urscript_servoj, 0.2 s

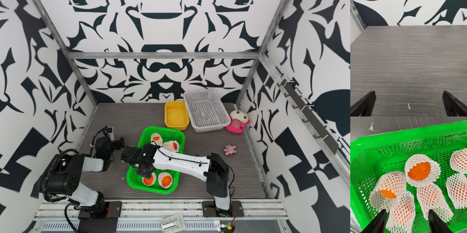R joints 72 108 98 -68 12 2, 160 65 154, 26 13 -96, 91 -38 19, 56. L joints -4 91 21 47 -3 0, 386 305 74, 92 4 -40, 3 -100 -2, 92. Camera -121 -62 892, 64 -1 -77, -1 -100 0
servoj([1.2498, 1.8814, 1.7111, -1.1908, 0.2110, 0.0317]) # right
rq_move(100) # right
servoj([-0.0676, 1.5812, 0.3625, 0.8175, -0.0604, -0.0025]) # left
rq_move(0) # left

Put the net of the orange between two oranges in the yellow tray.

servoj([1.2759, 1.9486, 1.8100, -1.3156, 0.1826, 0.0371]) # right
rq_move(102) # right
